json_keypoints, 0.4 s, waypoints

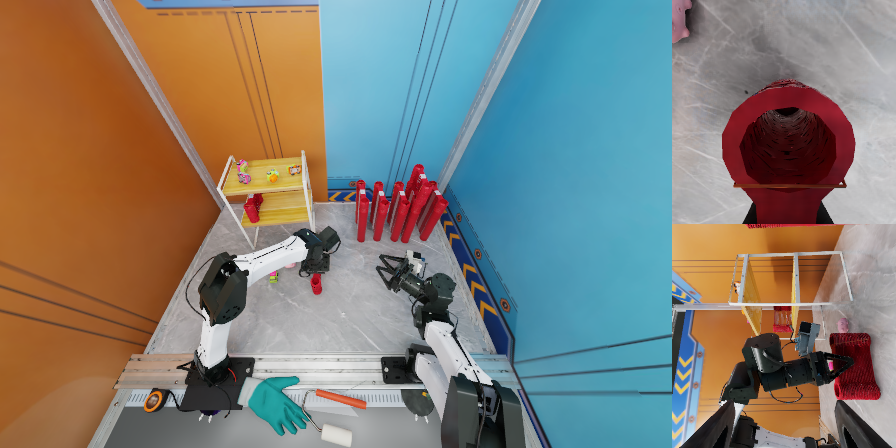R 270 -210 200, 66 75 -1, -2 0 -100, 70. L 322 13 59, 17 0 -98, -1 -100 0, 21. Camera -54 -62 794, 64 0 -77, 0 -100 0
{"right": {"points": [190.7, -299.4, 200.9, 271.2, -209.8, 244.7, 269.8, -209.6, 155.1]}, "left": {"points": [301.5, 13.5, 176.8, 322.1, -7.7, 58.7, 322.6, 33.7, 58.6]}}

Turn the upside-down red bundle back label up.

{"right": {"points": [190.8, -299.3, 201.0, 271.3, -209.8, 244.8, 269.8, -209.5, 155.1]}, "left": {"points": [297.3, 39.1, 240.1, 325.2, 6.2, 127.6, 324.3, 25.8, 123.4]}}
